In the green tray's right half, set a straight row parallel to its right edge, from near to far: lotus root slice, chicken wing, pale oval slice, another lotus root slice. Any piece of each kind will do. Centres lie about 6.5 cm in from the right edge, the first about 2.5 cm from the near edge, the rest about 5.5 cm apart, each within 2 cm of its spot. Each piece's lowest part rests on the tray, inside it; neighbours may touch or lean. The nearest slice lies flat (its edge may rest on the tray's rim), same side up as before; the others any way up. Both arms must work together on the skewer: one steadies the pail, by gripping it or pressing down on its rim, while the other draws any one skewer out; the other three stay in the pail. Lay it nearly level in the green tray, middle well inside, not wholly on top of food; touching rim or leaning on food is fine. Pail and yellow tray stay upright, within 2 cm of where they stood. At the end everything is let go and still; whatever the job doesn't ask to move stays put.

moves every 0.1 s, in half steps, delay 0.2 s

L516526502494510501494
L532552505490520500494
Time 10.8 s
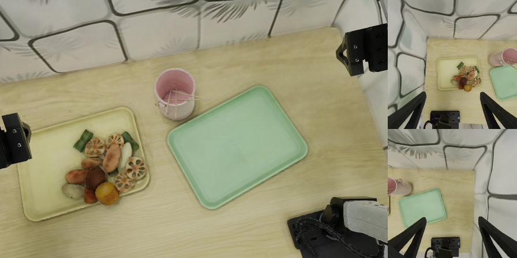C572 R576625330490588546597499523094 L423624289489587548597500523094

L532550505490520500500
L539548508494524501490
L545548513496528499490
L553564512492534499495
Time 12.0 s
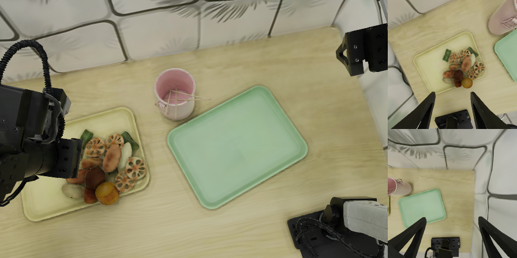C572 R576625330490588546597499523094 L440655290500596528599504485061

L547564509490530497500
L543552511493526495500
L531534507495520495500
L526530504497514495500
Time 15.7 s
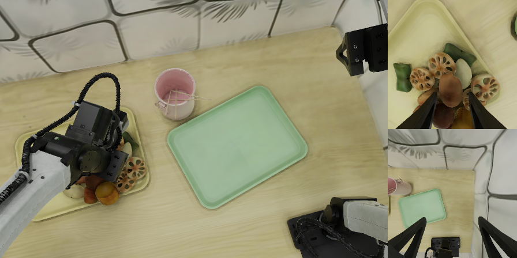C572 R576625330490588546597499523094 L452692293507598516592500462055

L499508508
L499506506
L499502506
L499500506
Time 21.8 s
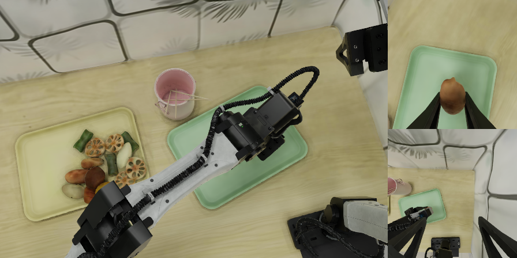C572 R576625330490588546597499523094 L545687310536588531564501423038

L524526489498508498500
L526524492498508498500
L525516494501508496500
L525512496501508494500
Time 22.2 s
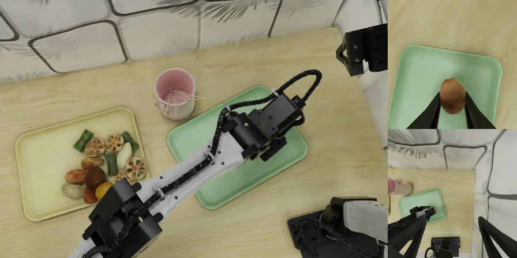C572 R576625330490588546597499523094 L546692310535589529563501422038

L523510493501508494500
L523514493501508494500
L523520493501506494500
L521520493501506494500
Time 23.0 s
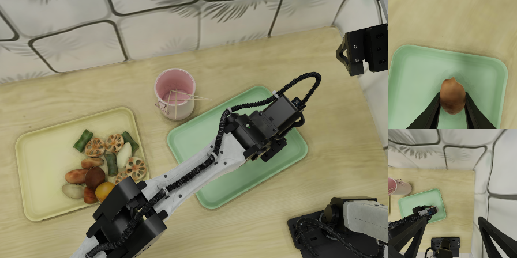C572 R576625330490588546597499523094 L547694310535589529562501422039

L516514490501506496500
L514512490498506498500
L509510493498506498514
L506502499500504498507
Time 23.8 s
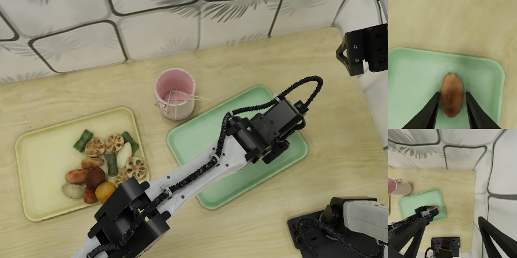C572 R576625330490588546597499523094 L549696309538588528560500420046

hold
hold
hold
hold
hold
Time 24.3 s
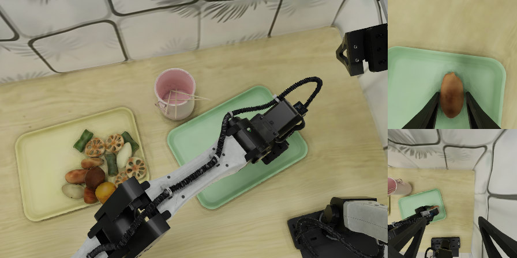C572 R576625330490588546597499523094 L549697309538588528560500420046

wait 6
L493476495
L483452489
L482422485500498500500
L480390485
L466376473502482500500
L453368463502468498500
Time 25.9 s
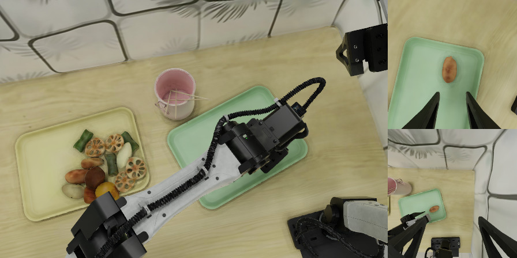C572 R576625330490588546597499523094 L542682300534589529568499426046

L412476465499432506500
L414464465503432505500
L413458463504432503500
L411458460504432503500
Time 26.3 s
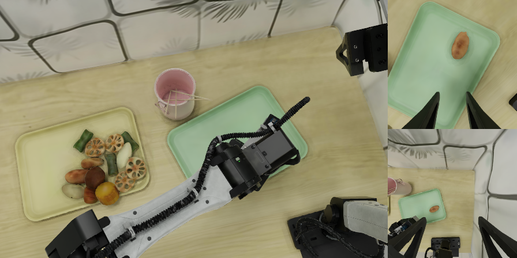C572 R576625330490588546597499523094 L531684292520592533585501447046

L407462462501432504500
L404468463501432506500
L400470467499432506504
L396470468499432508500
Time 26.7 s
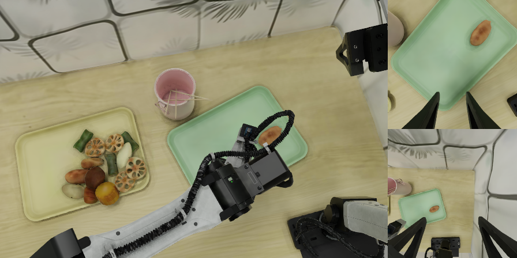C572 R576625330490588546597499523094 L522682284509593535596501473046

L393468474499434508500
L392466478497434508500
L389466483497436508500
L384466491495436507500
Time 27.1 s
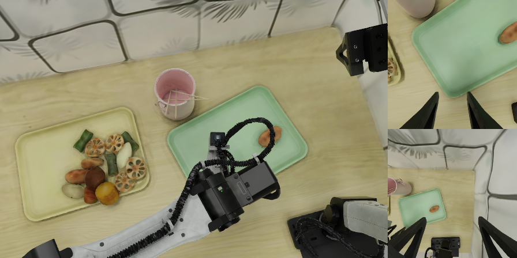C572 R576625330490588546597499523094 L511681279498595532600501501049

L379466500493434507500
L376466504489434506500
L378468504487436504506
L380472502483438504506
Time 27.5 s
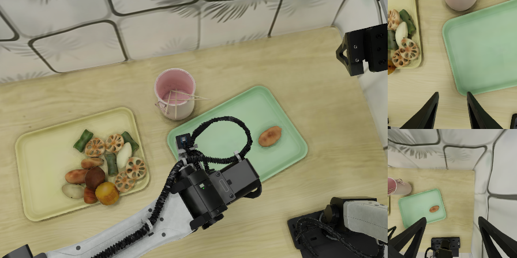C572 R576625330490588546597499523094 L498679278490596527596502529049

L386474503483440504500
L390476506481440503500
L396480509482442501500
L399482511482442499500
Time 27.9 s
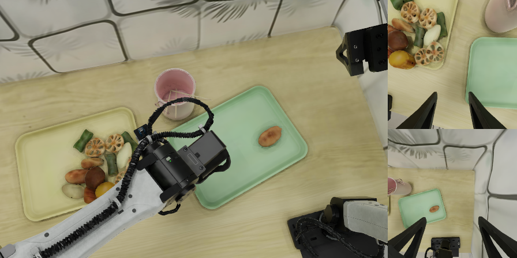C572 R576625330490588546597499523094 L484677282485597518583503555054

L407482516482442499500
L414484519482444497500
L423488527480444497505
L432494536481444495505
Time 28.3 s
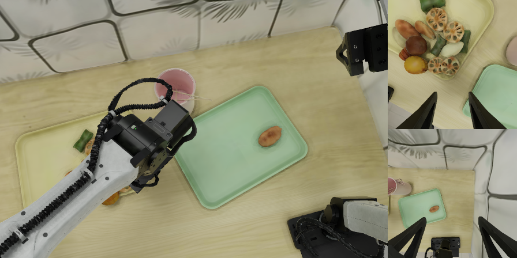C572 R576625330490588546597499523094 L472677288485599507565505576054

L437504541478444497500
L440508535476448496500
L455502517480460499500
L460500510480464499500
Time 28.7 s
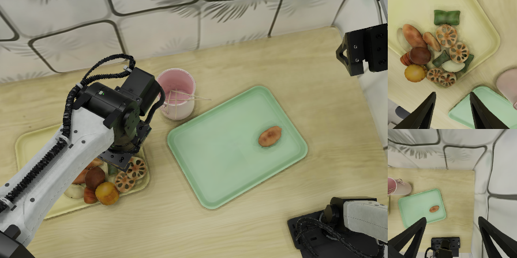C572 R576625330490588546597499523094 L463678298490600499542505591059

L465498505482468499500
L465498507482468499500
L459500504482470499500
L466496495484476502500
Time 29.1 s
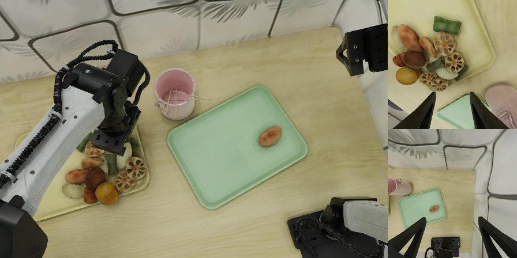C572 R576625330490588546597499523094 L459679304494600495528507596059

L471496492484480502500
L473496490484482502500
L473496492484480502500
L471498492484480502500
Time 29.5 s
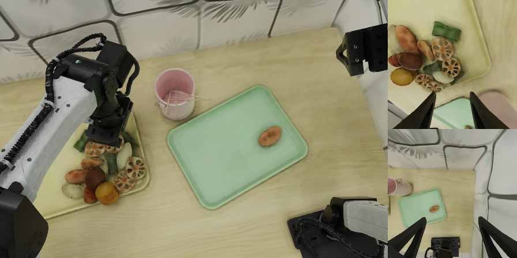C572 R576625330490588546597499523094 L457680308497600493520508598059

L471498492484480502500
L474496488483484504500
L476494482483486504500
L479494479485490504500
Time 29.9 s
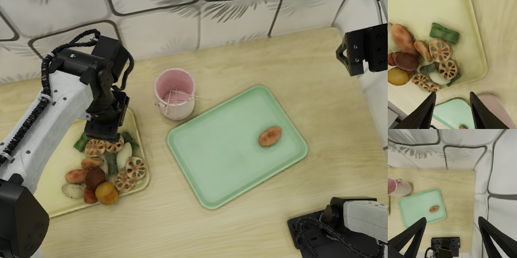C572 R576625330490588546597499523094 L455681310500600492514508599059

L480492475485490504500
L479494477485490506500
L477494476485492506500
L481494479487492504500
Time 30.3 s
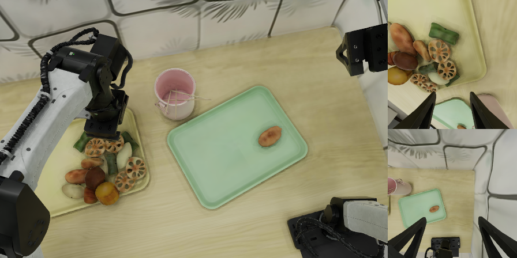C572 R576625330490588546597499523094 L455681311500600491512509599059

L485496480489496504500
L492498483491498503500
L498498490494500501500
L499500496
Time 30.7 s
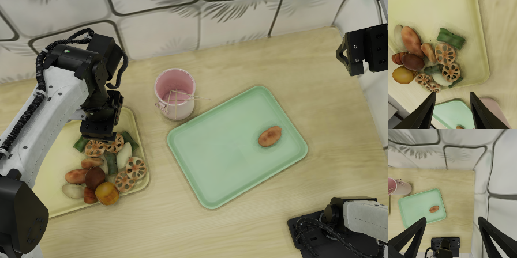C572 R576625330490588546597499523094 L453680309499599487509513599059

hold
hold
hold
hold
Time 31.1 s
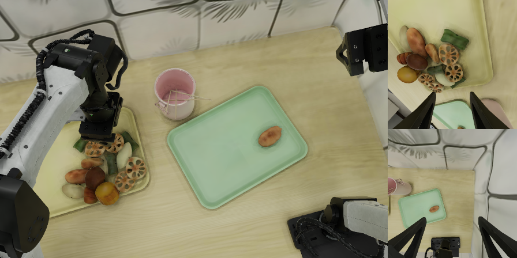C572 R576625330490588546597499523094 L452680308498599485508515598059

L500522500502504500505
L500542498502506500505
L501556496502506500500
L502556502506506499500
L504548511510506498500
L506542513510506498500
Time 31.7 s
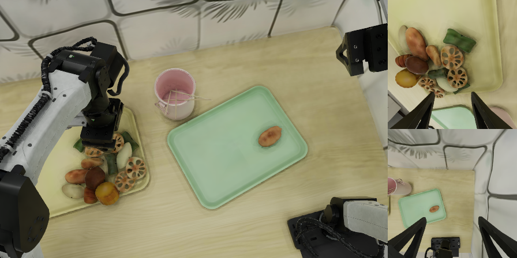C572 R576625330490588546597499523094 L452685305498598481508519598063

L506532513510504498500
L506528513510504500500
L505528509508504499500
L505528507506504499500
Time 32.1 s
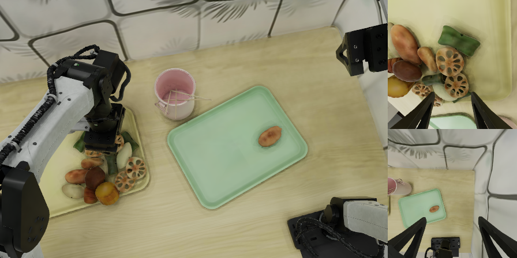C572 R576625330490588546597499523094 L451690305498598483509517598063

L505528505506504499500
L505524507506504499500
L505524505504504499500
L505522505504504499500
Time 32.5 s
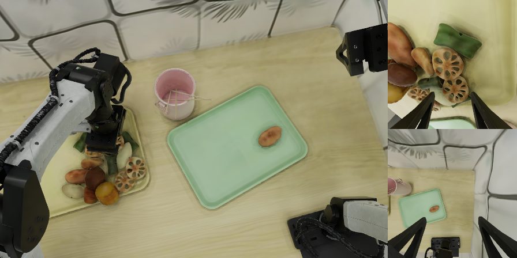C572 R576625330490588546597499523094 L452693305498599484509516598063

L504522503504504501500
L504518503
L504516503504504501500
L503514505504504501500
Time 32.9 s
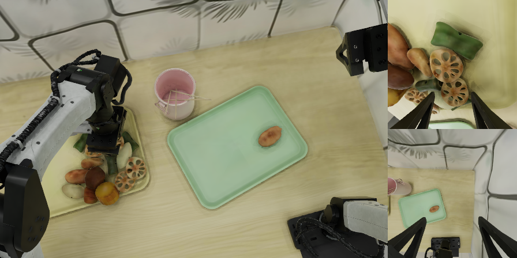C572 R576625330490588546597499523094 L452694305498599484509516598063

L506514503504504499500
L504510503
L504506503502504500495
L502504502502502500495
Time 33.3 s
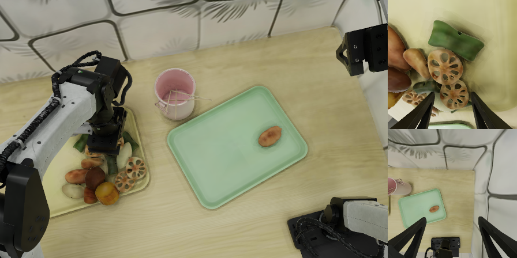C572 R576625330490588546597499523094 L452695305499599485509515598063

L500504502502502500492
L500502498500502500492
L500502500500502500492
L500500500500500500492
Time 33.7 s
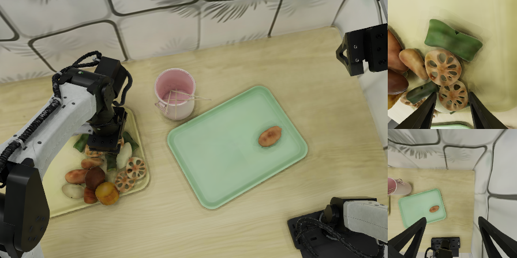C572 R576625330490588546597499523094 L452696306499599485510515598055

L500500502500500500492
L500500500500500500492
L500500500500500500495
L500500500500500500495
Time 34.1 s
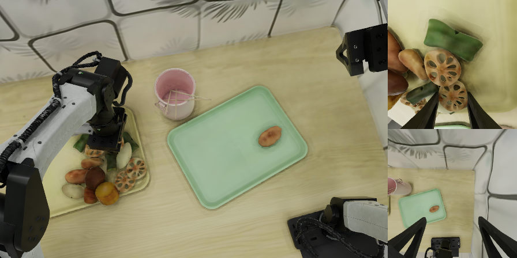C572 R576625330490588546597499523094 L452696306499599486510515598047

L500500500500500500506
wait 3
L500476500
L500452500
L502424498
L503396496
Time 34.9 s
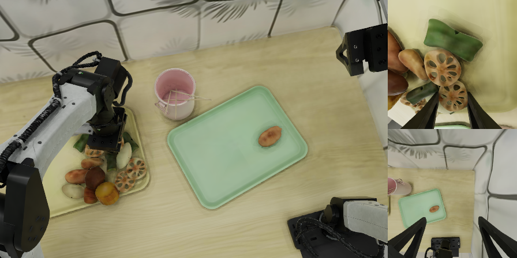C572 R576625330490588546597499523094 L452696306499599486510515598047

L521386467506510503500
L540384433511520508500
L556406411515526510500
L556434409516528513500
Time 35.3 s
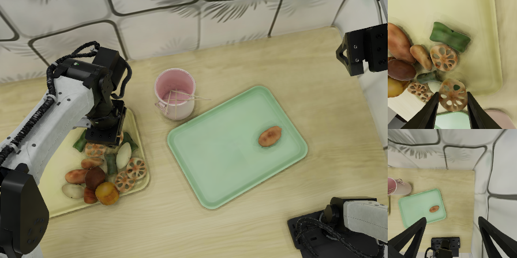C572 R576625330490588546597499523094 L454687306499599488513512598047

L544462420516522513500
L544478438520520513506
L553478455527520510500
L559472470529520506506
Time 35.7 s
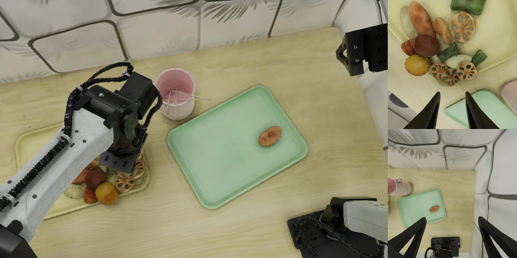C572 R576625330490588546597499523094 L465681291493599493531509595043

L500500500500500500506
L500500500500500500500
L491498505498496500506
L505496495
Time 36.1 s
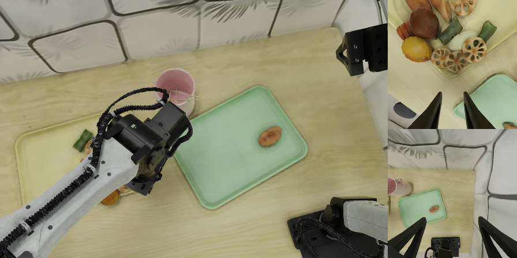C572 R576625330490588546597499523094 L472682285489599498541506591037

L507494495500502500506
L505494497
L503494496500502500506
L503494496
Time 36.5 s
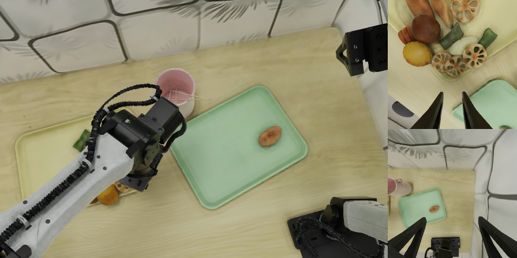C572 R576625330490588546597499523094 L471682285489599498540506592032

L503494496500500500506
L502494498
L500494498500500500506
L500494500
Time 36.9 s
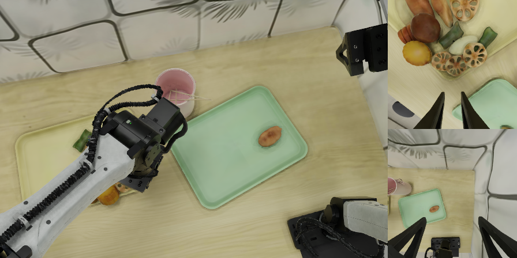C572 R576625330490588546597499523094 L472682285489599498540506591028

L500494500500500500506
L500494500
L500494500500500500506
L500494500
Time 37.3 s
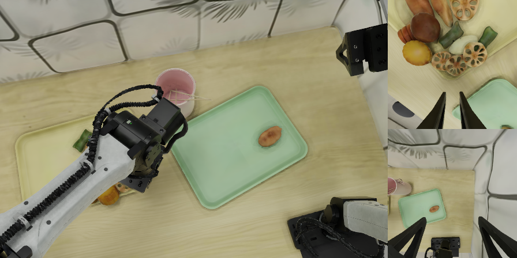C572 R576625330490588546597499523094 L472682285489599498540506591023

L500494500500500500506
L500496500
L498498500500500500506
hold
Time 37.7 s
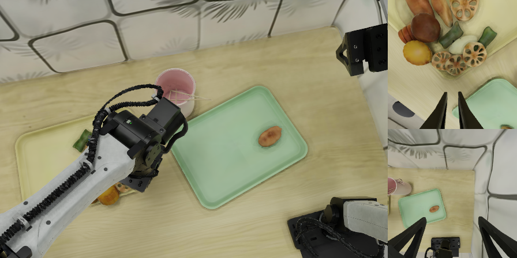C572 R576625330490588546597499523094 L472682285489599498540506591018

L500498500500500500506
hold
L500498500502500500506
hold
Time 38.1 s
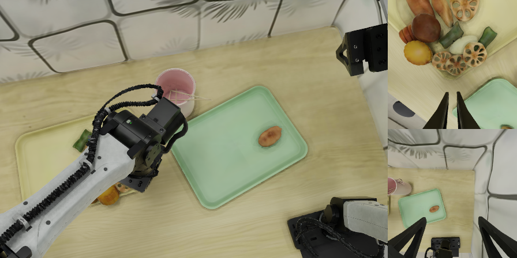C572 R576625330490588546597499523094 L472681285489599498540507591014

L500500500502500500506
hold
L498500500502500500506
hold
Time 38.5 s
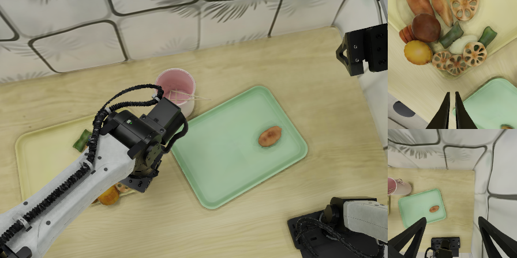C572 R576625330490588546597499523094 L472681285489599498541507591009

L498500500500500500506
hold
L498500500500500500506
hold
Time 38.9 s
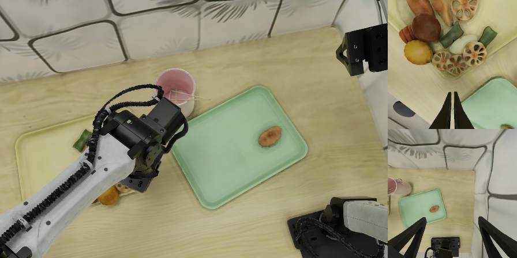C572 R576625330490588546597499523094 L472681285489599498541507591004

L498500500500500500506
hold
L498500500500500500506
hold
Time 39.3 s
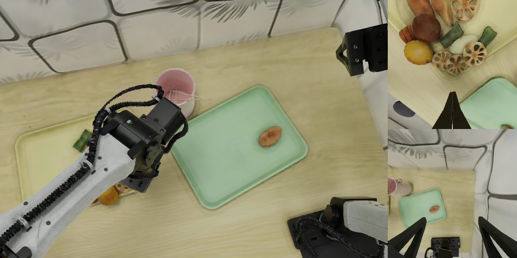C572 R576625330490588546597499523094 L472681285489599498541507591000

L495500503502510500531
L491498509504522501531
L488496514508536501522
L487492522512546502505
L486492528514552502507
